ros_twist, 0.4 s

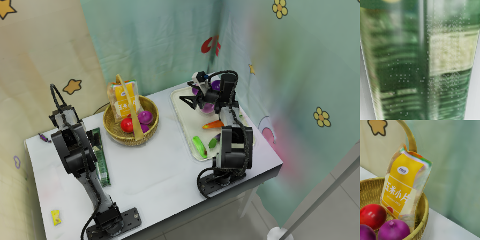R 315 -216 244, 74 66 -13, 67 -74 0, 79. L 325 228 67, -8 -13 -99, -12 -98 14, 93. Camera -417 143 1164, 54 -24 -81, -42 -91 -1

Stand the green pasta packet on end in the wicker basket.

right_twist: {linear: {x: 0.000, y: 0.000, z: 0.000}, angular: {x: 0.00, y: 0.00, z: 0.00}}
right_gripper: {position: 0.079}
left_twist: {linear: {x: -0.010, y: -0.004, z: -0.054}, angular: {x: 0.03, y: 0.03, z: 0.02}}
left_gripper: {position: 0.093}
